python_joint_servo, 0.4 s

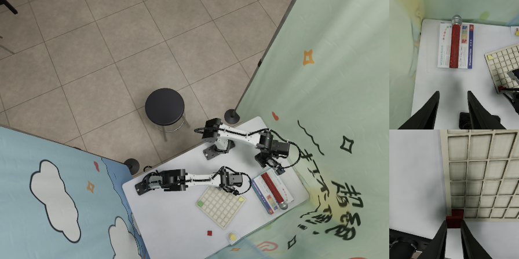R joints 65 119 92 -59 0 43, 172 141 43, 2 6 -100, 37 -93 -5, 24. L joints 49 67 67 -68 20 40, 206 378 198, 48 3 -88, 8 -100 1, 50. Camera 133 -10 1358, -22 11 -97, 46 89 0
right.servo_j([1.138, 2.083, 1.598, -1.024, -0.007, 0.750])
right.gripper.move(0.024)
left.servo_j([0.853, 1.176, 1.163, -1.190, 0.345, 0.696])
left.gripper.move(0.050)

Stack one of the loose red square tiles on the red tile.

right.servo_j([1.135, 2.097, 1.591, -1.047, -0.007, 0.741])
right.gripper.move(0.013)
